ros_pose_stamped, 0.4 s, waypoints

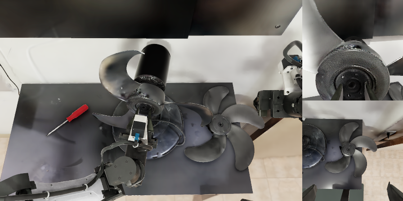R 280 -351 413, 47 1 -88, 2 -100 0, 92. L 276 -4 359, 98 -19 8, -18 -98 -2, 28. Camera -4 -6 1018, 43 -3 -90, -2 -100 2
right_pose: {position: {x: 0.2800, y: -0.3512, z: 0.4125}, orientation: {x: -0.970, y: -0.012, z: -0.244, w: 0.003}}
right_gripper: {position: 0.0918}
left_pose: {position: {x: 0.2760, y: -0.0035, z: 0.3586}, orientation: {x: 0.675, y: -0.069, z: 0.732, w: 0.063}}
left_gripper: {position: 0.0276}

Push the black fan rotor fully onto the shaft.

right_pose: {position: {x: 0.2800, y: -0.3512, z: 0.4126}, orientation: {x: -0.970, y: -0.012, z: -0.244, w: 0.003}}
left_pose: {position: {x: 0.2963, y: -0.0068, z: 0.3551}, orientation: {x: 0.675, y: -0.069, z: 0.731, w: 0.066}}
left_gripper: {position: 0.0271}
